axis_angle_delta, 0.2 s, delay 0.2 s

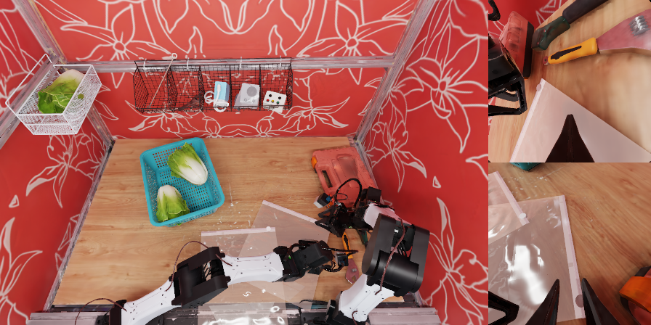R 316 -313 44, 36 61 -70, 84 -54 -3, 32. L 218 -291 16, 50 -55 -67, -82 -5 -57, 0. Camera -92 -48 913, 61 0 -79, -1 -100 -1

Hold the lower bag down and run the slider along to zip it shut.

right position: -0.3 -2.4 0.8; rotation: 0.66 -0.75 -0.04 4.7; gripper: 3.2
left position: -0.2 0.4 -0.8; rotation: 0.91 0.42 0.00 1.7
